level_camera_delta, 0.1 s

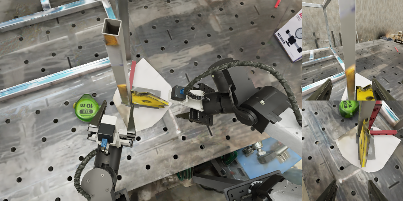R 124 617 158, -62 78 9, 14 0 99, 50. L -48 533 134, 15 -2 99, 99 0 -15, 64. Camera 743, 6 96 28, 100 -6 0

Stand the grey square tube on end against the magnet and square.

R500500500500500500501 L498501499500499500501
